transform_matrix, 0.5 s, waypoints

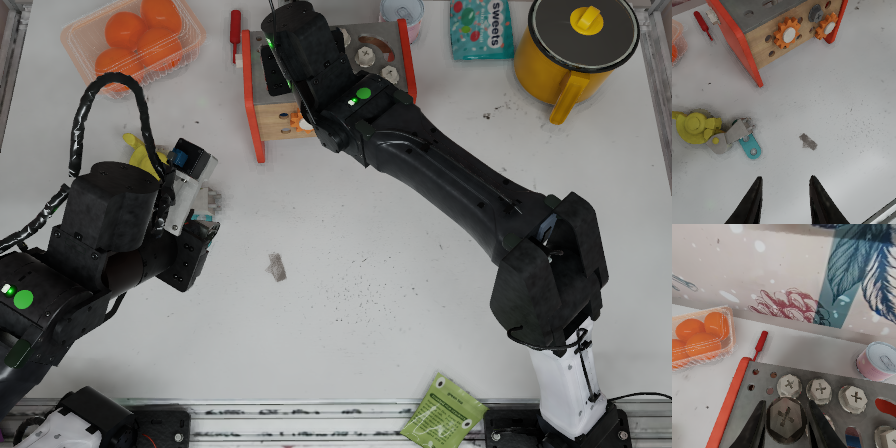R 504 62 223, 84 24 -49, 27 -96 -2, 28. L 239 165 228, 54 -33 -78, -51 -86 1, 32. Camera 12 10 876, 33 -1 -94, 0 -100 1
right matrix: 0.479 0.271 0.835 0.504 0.120 -0.963 0.243 0.062 0.870 -0.016 -0.493 0.223; gripper: 0.028
left matrix: 0.675 -0.508 0.536 0.239 -0.390 -0.861 -0.326 0.165 0.627 0.011 -0.779 0.228; gripper: 0.032

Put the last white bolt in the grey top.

right matrix: 0.495 0.292 0.818 0.505 0.179 -0.956 0.232 0.064 0.850 0.031 -0.526 0.201; gripper: 0.000
left matrix: 0.675 -0.508 0.535 0.238 -0.390 -0.861 -0.326 0.165 0.626 0.011 -0.780 0.228
